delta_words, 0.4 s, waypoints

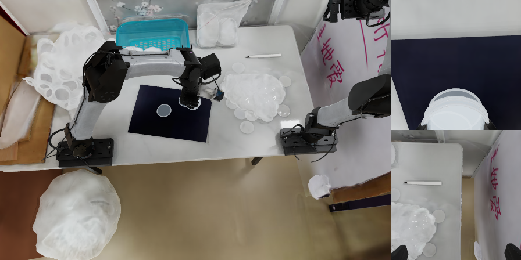R 423 553 579, -5 88 47, 100 0 9, 95. L -23 844 458, 2 100 2, -20 3 -98, 49. Camera 872, -1 93 37, 100 1 0

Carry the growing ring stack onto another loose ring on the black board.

R right 0 L right 1 down 9 near 1 tipnear 1 tipleft 1 open 16
